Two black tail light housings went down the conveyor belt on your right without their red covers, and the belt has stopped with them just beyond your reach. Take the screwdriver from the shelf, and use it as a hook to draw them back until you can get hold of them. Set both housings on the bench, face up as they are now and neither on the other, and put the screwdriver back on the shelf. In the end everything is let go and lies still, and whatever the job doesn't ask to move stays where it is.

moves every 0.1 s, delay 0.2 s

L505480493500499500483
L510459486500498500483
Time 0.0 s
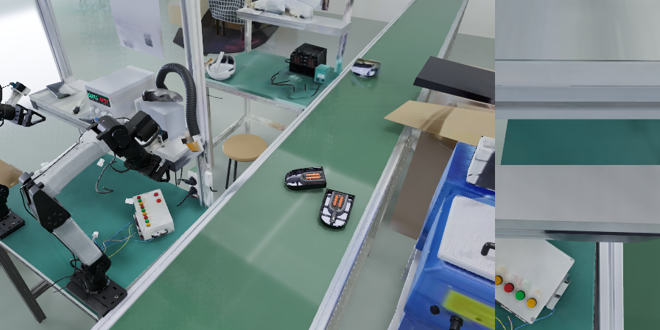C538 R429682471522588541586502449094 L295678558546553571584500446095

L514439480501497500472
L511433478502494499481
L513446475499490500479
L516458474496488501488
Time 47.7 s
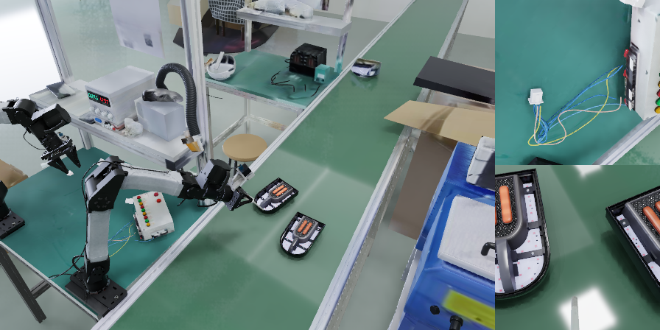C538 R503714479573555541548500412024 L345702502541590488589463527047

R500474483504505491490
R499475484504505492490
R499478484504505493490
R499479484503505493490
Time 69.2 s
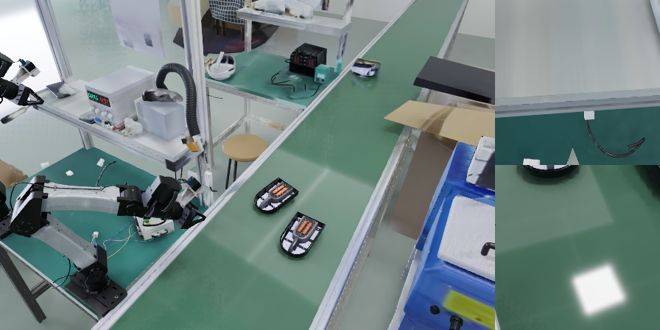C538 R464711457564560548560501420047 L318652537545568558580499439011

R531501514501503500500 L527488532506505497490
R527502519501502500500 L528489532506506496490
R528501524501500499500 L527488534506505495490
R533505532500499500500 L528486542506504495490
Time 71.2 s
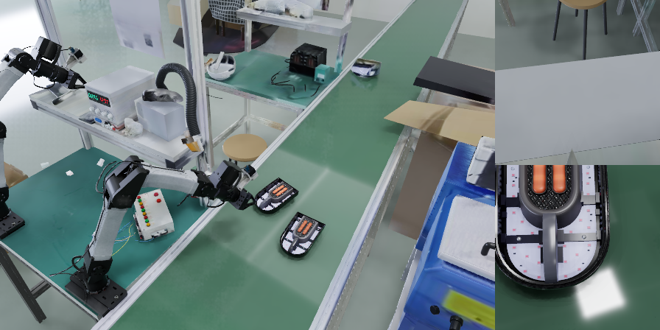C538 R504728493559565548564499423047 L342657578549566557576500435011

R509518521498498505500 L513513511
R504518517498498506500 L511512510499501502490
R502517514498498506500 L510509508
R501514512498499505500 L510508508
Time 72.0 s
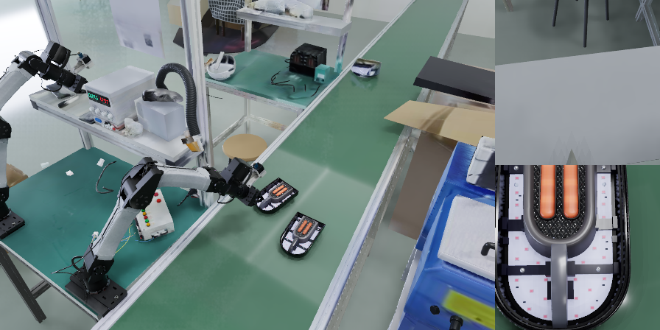C538 R511731502556567548565499424047 L345664581546571554576500435011

R496511504499499504500 L506502504502501499490
R496510504499499504500 L506500504
R496510504499499504500 L506500504
R496510504499499504500 L506501504
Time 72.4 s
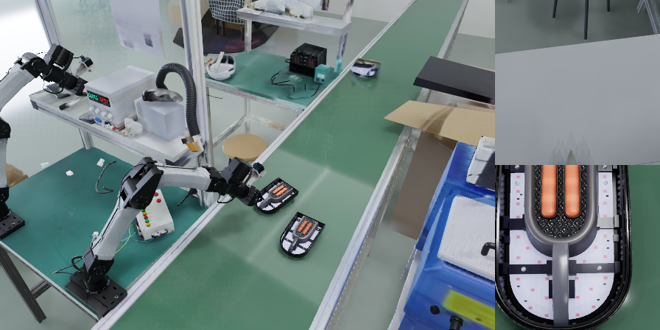C538 R511731502556567548565499424047 L345666581545572553576500435011

R496510504499499504500 L506501504
R496510504499499503500 L506501504
R496509503499500503500 L506501504
R496507503 L506501504
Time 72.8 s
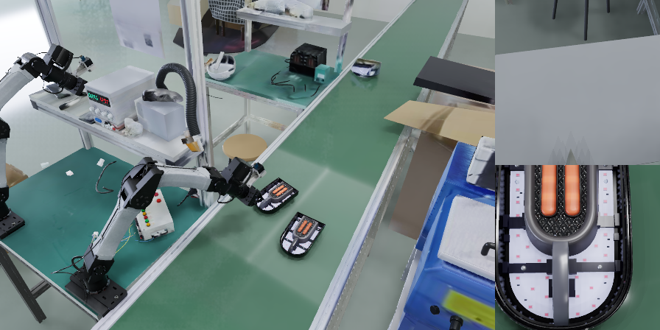C538 R511732502556568548565500424047 L345666581545572553576500435011

R497504502 L506501504
R498504502 L506501504
R498504502 L505501503
R498504502 L504501502
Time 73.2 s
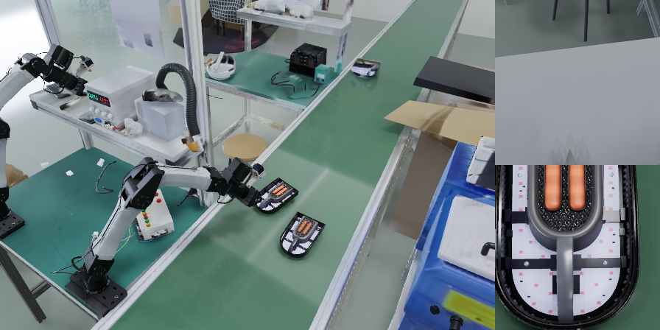C538 R510733502555569547566500424047 L345666581546571553576500435011

R499503502 L503501502
R498504502 L503501502
R498503502 L503502502
R499503502 L503502502
R498503502 L503502502
R499503502 L503502502
R499503502 L503502502
R499503502 L503502502
R499503502 L503501502
R499503502 L503502502
R498503502 L503501502
R498502501 L503502502
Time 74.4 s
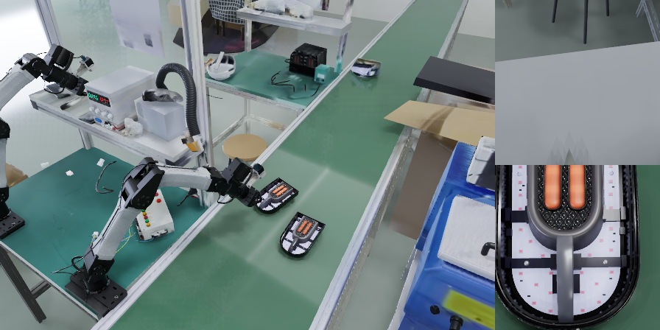C538 R510733502554569547565500424047 L346666582546571554576500435011

L503502502
L503502502
L503502502
R508509510 L503503503
R516518518 L504505503
R523526526 L504508504
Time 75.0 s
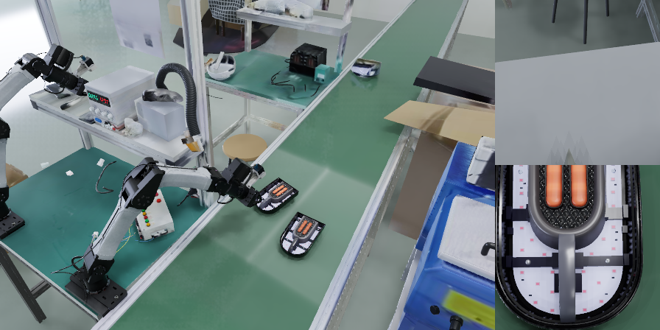C538 R510734503554570547565500424047 L346666582546571554576500435011

R514523517 L504507504
R512524514 L503504503500500500538
R514523513499500501500 L503502503500500500538
R515514511 L502502502500500500528
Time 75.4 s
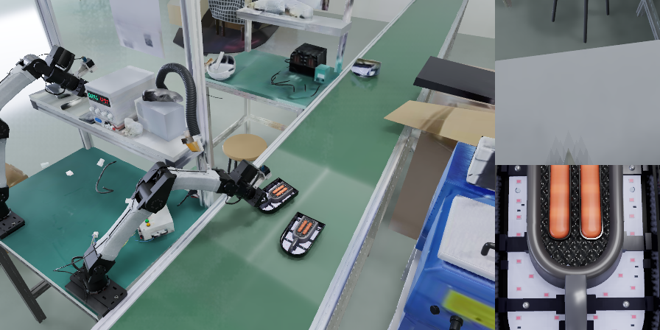C538 R516742510553570548566501425047 L346667582546571554576501434015

R509518506 L500487500503500498500
R503519502 L498473497506500495500
R506516503 L496461496508500493500
R505510503 L492453492510500491500
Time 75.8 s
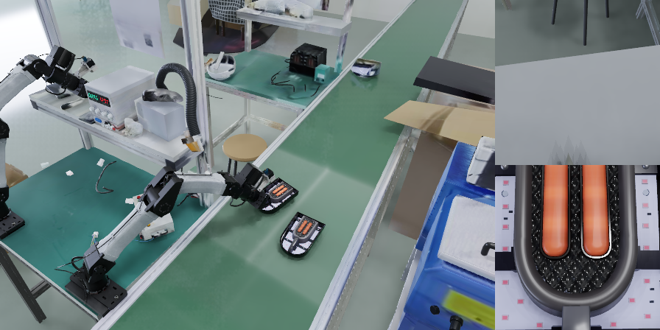C538 R520747513553570548566501425047 L347666582547570554575501434046

R503505502 L488448489512500489500
R502500501 L487457488510500491500
R502499501 L477464480508500493500
R502499501 L470472475506499495500
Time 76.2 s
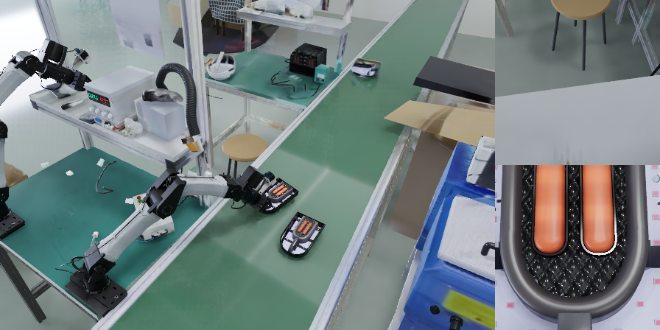C538 R521751513552571547566501425047 L346656581552562560575500434046

R502499501 L465481472504499497500
R502499501 L464481470505499497500
R502499501 L462482471505498496500
R502499501 L463485473504498497500
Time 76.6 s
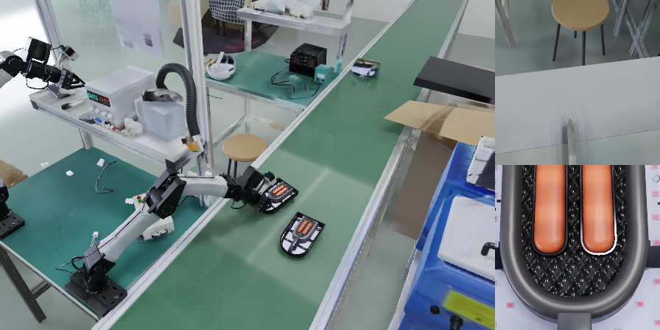C538 R521751513552571547566501425047 L338651573554557562575500434046

R502499501 L462486473503498497500
L464487474503498498500
L466492474
L474495480
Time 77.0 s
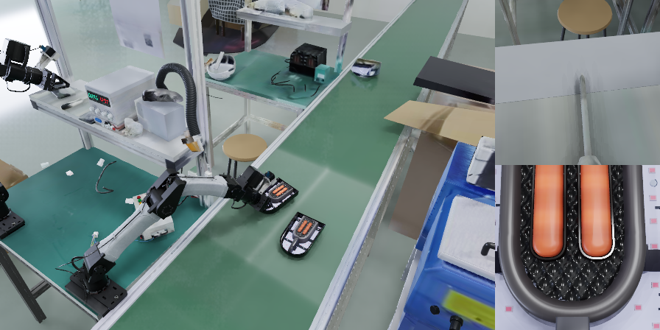C538 R521751514553570547566501425047 L327647564554554565577500436046

L477498482
L480501484
L480503484498500501500
L481502484
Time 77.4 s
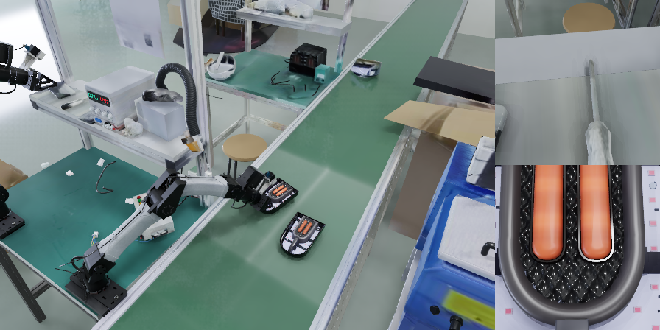C538 R521751514553570547566501425047 L320644558554551567578500437046

L483500485
L486500487
L487502488
L488503489
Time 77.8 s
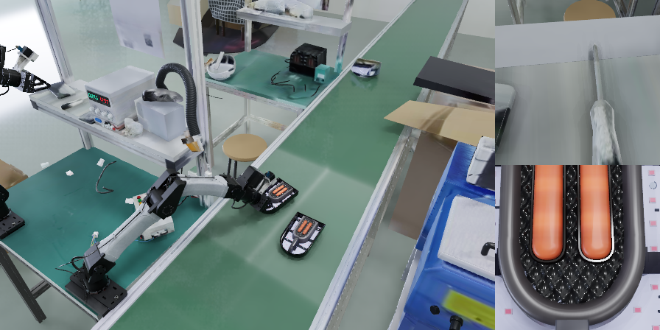C538 R521751514553570547566501425047 L316644555554551567578500437046

L488502489499500502500
L488501489
L490501491
L492502493
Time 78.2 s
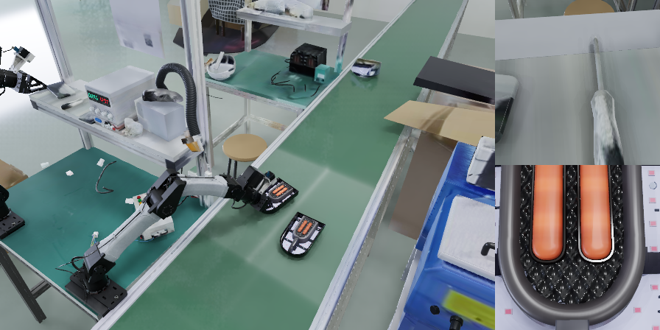C538 R521751514553570547566501425047 L314644553554551567578500437046

L493502495
L494502496
L494502496
L494502496
L494502496
L494502496
L494501496
L494501496
L495500496
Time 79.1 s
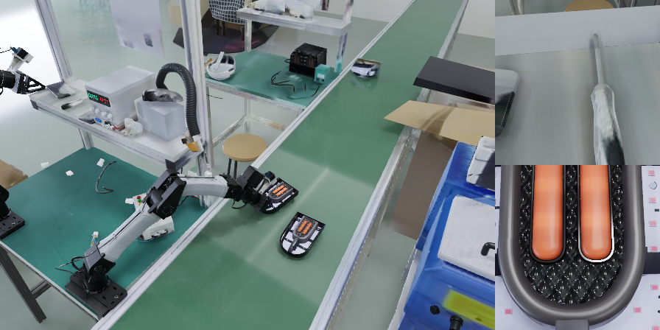C538 R521751514553570547566501425047 L313644552554551567578500437046

L496500496
L496499496
L496499496
L496499496
L496499496
L496499496
L497499497
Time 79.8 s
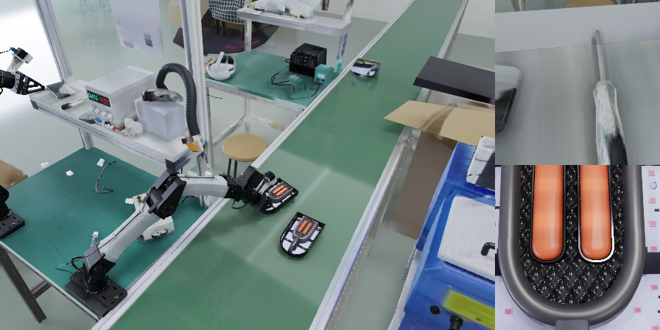C538 R521751514553570547566501425047 L312644552553552567578501437046

L497499498
L498499498
L498499498
L498499498
L498499498
L498499498
L498499498
R500500500500500500460 L498499498
R500500500500500500460 L498499498
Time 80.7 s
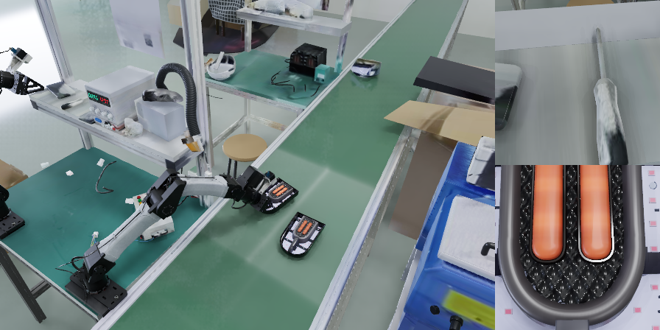C538 R521751514553570547566501425047 L312644552553552567578501437046

R499500500500500500472 L499498498
R500500500500500500472 L499498499
R500500500500500500472 L499498499
R491479493 L500498499
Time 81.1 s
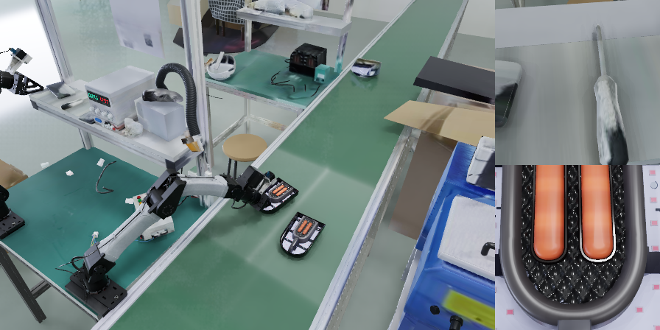C538 R521751514553570548566501425028 L311645551553552566578501437047

R482458487 L500498499
R471441478 L500498499
R465424471 L500498499
R478427480503500496490 L500498499
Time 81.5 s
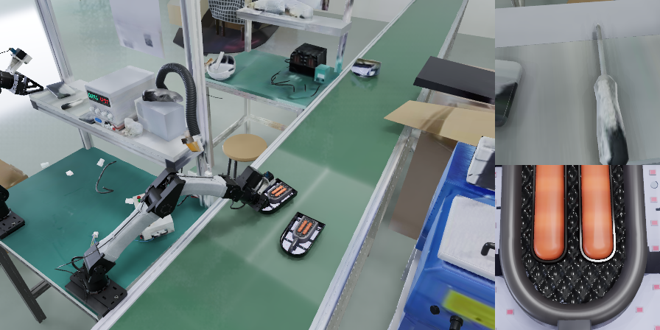C538 R518750512552572547566501425028 L311645551553553566578501437047

R486429480505500492490 L500498499
R487439478505501492490
R480450469504501494490
R488454475504501494490
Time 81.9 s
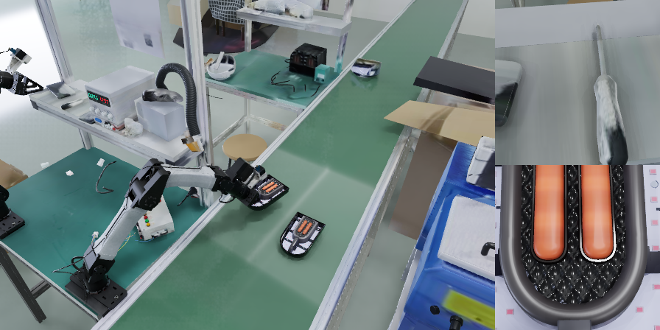C538 R509738505549574545566502425028 L311644551553552566578501437047

R489451473505501492490
R488449473506500491490
R480451467505500492490
R487452476506500491490
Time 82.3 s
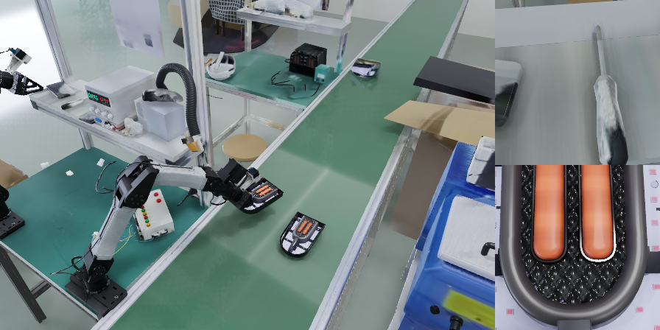C538 R502735496549576543564502423028 L311644551553552566578501437047

R488452477507500490490
R485454475507499491490
R479457469506499492490
R486458476506499492490
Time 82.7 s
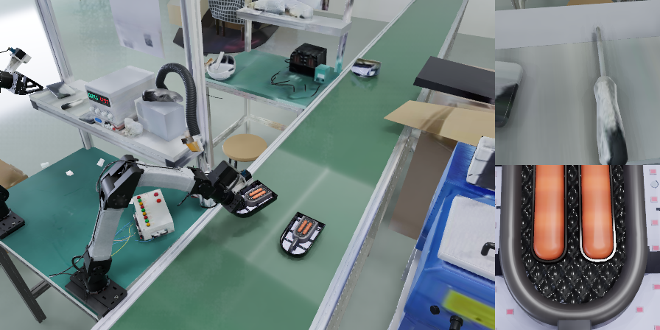C538 R495730487550576542563501422028 L311644551554552567578501437047

R485458476506499492490
R481461475505499493490
R474464468505499494490
R481466475504499494490
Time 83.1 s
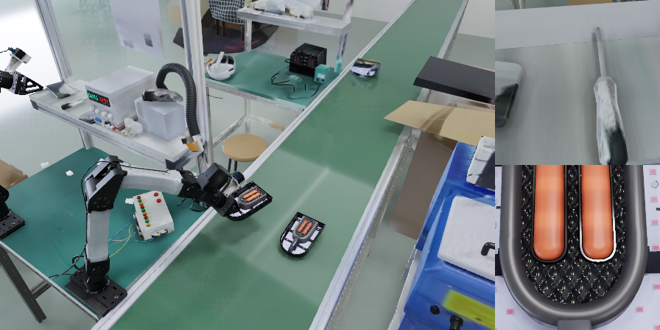C538 R490725478552574542562501421028 L311644551554552567578501437047

R479466476504498494490
R475468477504497494490
R466471472504497496490
R473473477504497495490
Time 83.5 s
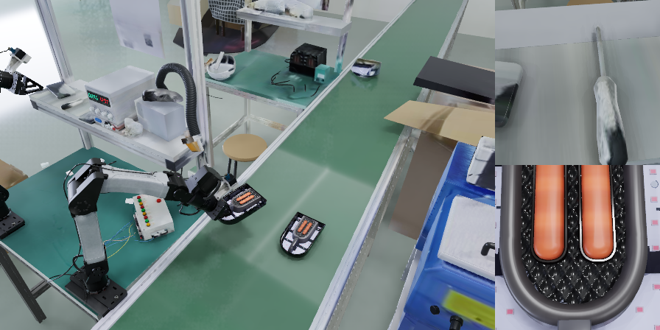C538 R484720469554573542561500421028 L311644551554552567578501437047

R471472482504496495490
R466475485504494495490
R458477483503493497490
R466478487503494496490
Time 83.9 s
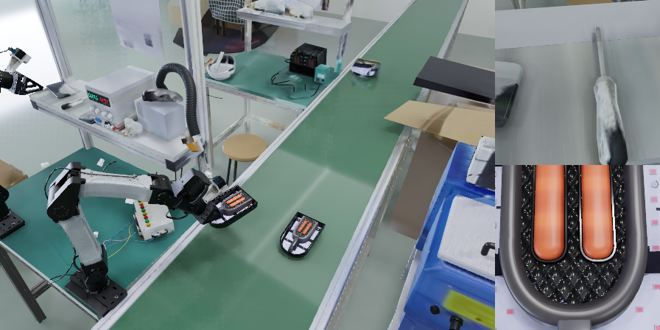C538 R476716461554573542561500421028 L311644551554552567578501437047

R465479492504492496490
R460483496504491497490
R451485496503489498490
R460485497503491498490
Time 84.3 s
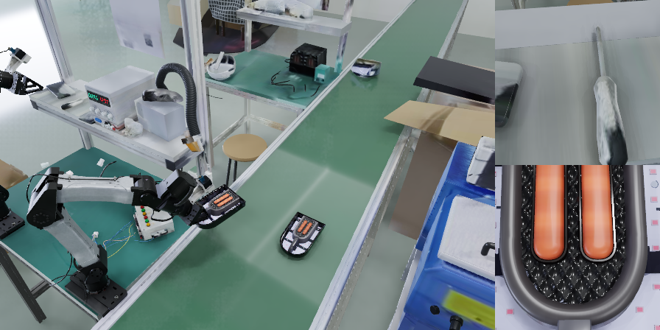C538 R466712457553572545565500424028 L311644551554552567578501437047

R460486502504490497490
R457490506503489498490
R449492509503487499490
R458491509503489498490
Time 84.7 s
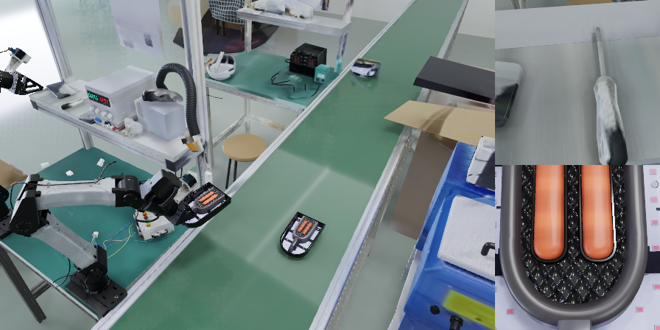C538 R455709455550572548570500428028 L311644551554552567578501437047

R459491511504488498490
R457494511504488499490
R450495513503486499490
R459495510503489499490
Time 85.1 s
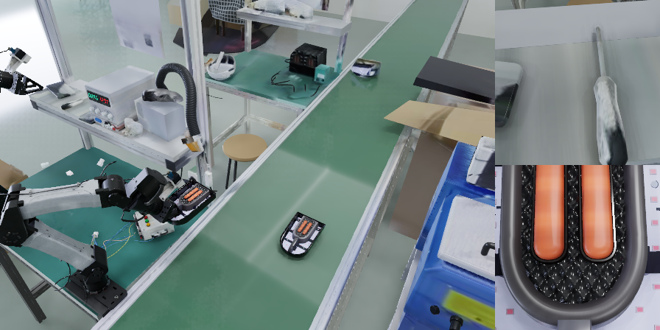C538 R443707457546571553576499435028 L311644551554552567578501437047

R460495511504489499490
R460498511503489500490
R453500513503487500490
R464498508503491500490
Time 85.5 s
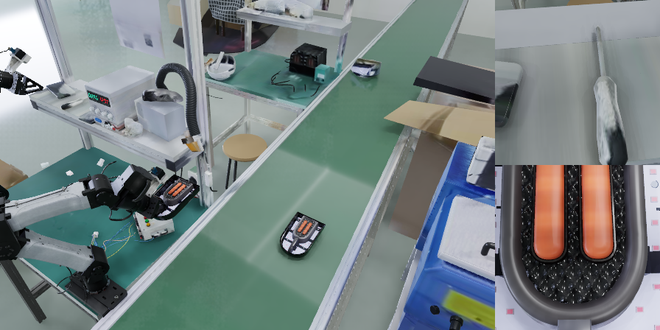C538 R431707461539571559584499446028 L311644551554552567578501437047

R467499507503491500490
R466501509502491500490
R458502513502488500490
R467500509503491500490
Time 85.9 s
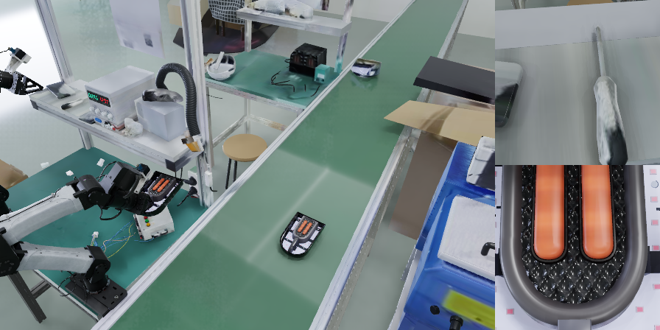C538 R419707465529571564591500458028 L311644551554552567578501437047

R471500508504493500490
R472502510504492499490
R463503516504488499490
R463501519505487499490
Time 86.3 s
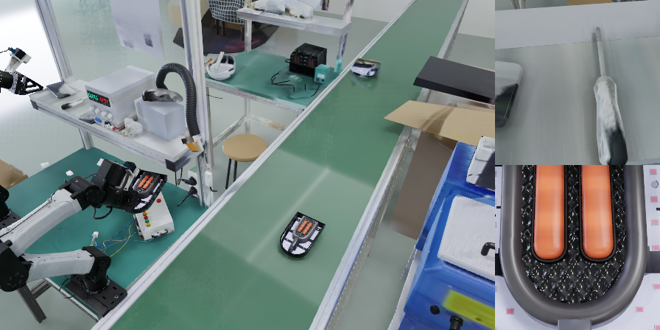C538 R406708469519572567596500472028 L311644551554552567578501437047

R466499521506488499490
R472498521507489499490
R471499524507489500490
R470500525507487500490
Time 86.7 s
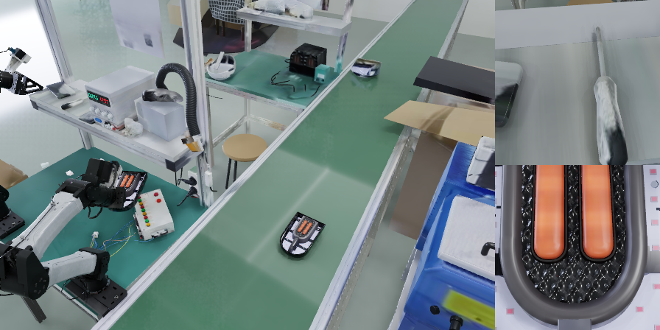C538 R392711474505573568600500493028 L311644551554552567578501437047

R470498525508488501490
R469497526509487501490
R467496527509486501490
R468494526509486502490
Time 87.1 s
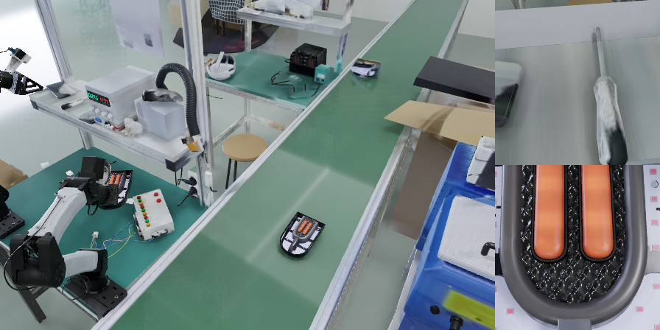C538 R381715480493575566600501509028 L311644551554552567578501437047

R466495526509485502490
R464495527509483502490
R463493526510482503490
R461496526510482503490
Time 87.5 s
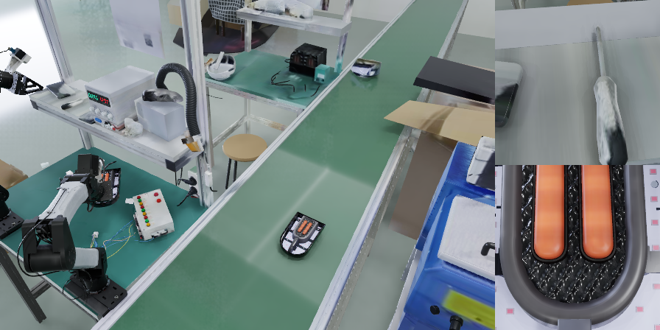C538 R371718486484576563597501524028 L311644551554552567578501437047

R460496526511482504490
R458498527511481504490
R460504526510482504490
R462508524510483504490
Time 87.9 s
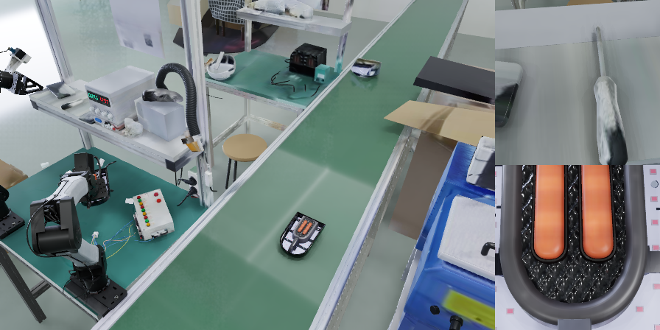C538 R360723492473576559592501540028 L311644551554552567578501437047

R463510523510484505490
R472504517510488505490
R473506515509489505490
R472509516509489505490
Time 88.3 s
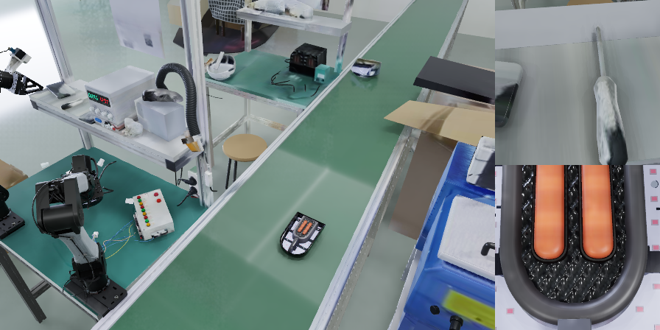C538 R350732497464576554585502553028 L311644551554552567578501437047

R469515517509488505490
R475511512508489505490
R480507509508491505490
R484502510509493506490
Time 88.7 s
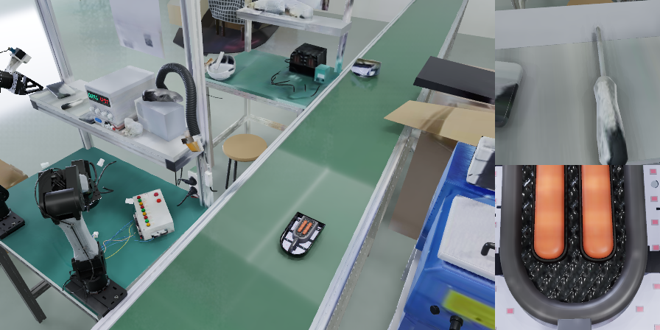C538 R344741501459576551580502560028 L311644551554552567578501437047

R485502509509494506490
R489504505507495505490
R491502503507496505490
R491498504507496505490
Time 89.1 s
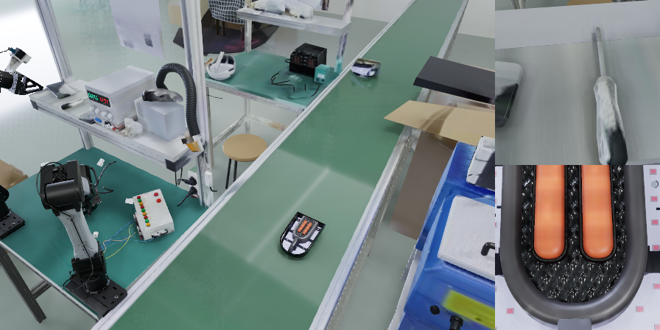C538 R341747502457575551577502564028 L311644551554552567578501437047

R492494503507497504490
R492494503506497504490
R493495502506497504490
R494498502505497504490
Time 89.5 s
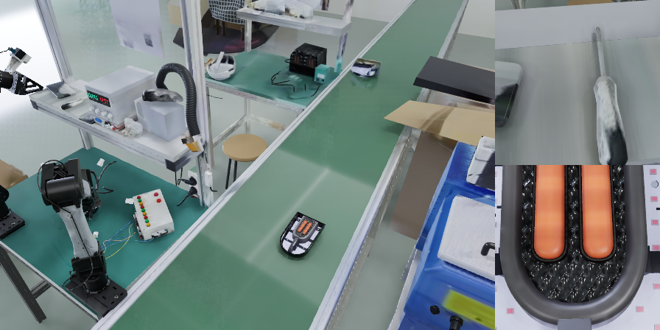C538 R340750503456574551577501564028 L311644551554552567578501437047

R495500501505497504490
R495499501504497504490
R496497499504498503490
R496496498503498503490
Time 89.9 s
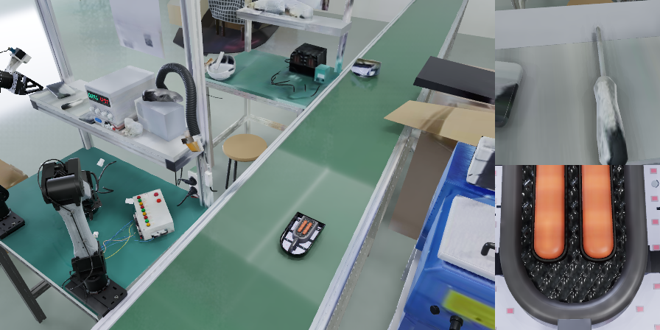C538 R340752504455572552576501565028 L311644551554552567578501437047

R497496497502498503490
R497496497502498502490
R497496497502498502490
R497496497502498502490
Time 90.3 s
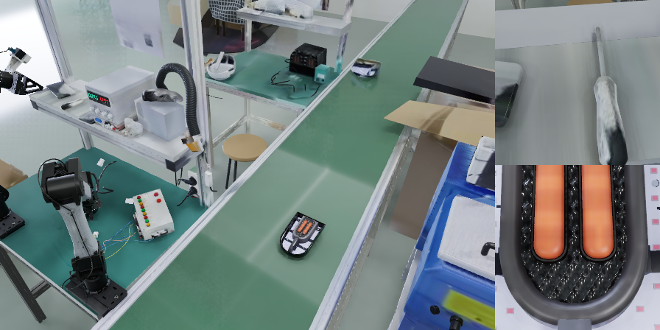C538 R339752504454572553576500565028 L311644551554552567578501437047

R497496497502498502490
R497496497502498502490
R497496497502498502517
R497496497502498502517
R497496497502498502516
R498499495
R499501493
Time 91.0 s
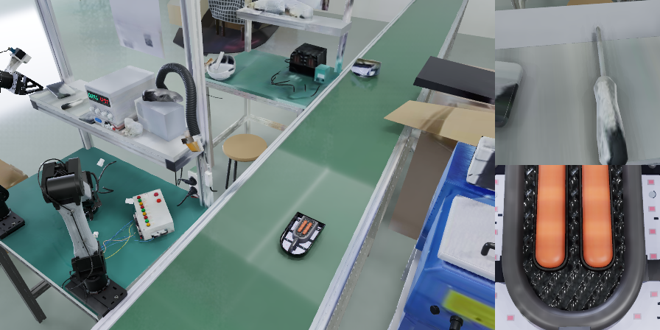C538 R339751505454570554576500565044 L311644551554552567578501437047

R500502492
R500502492
R505481486
R510458480
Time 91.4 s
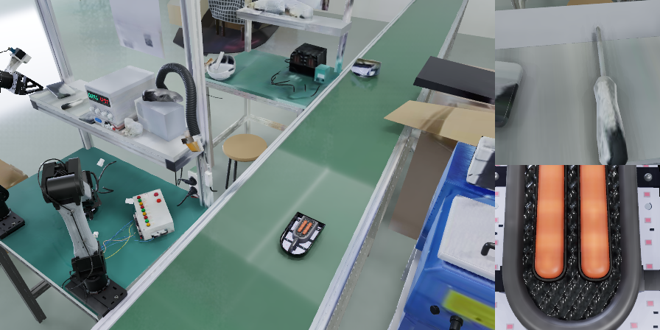C538 R339750505453569555576499565044 L311644551554552567578501437047

R521441474499502501500
R529437472499506501500
R539459470496512500500
R543483468493516499500
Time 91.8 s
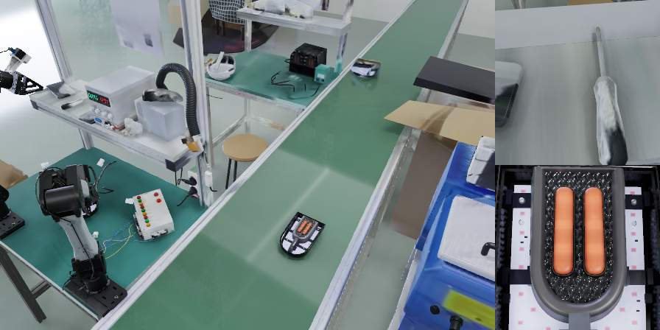C538 R341736502452566558576498565044 L311644551554552567578501437047

R541499469491517499500
R543505469491519499500
R545504470492521499500
R543501473494520499500
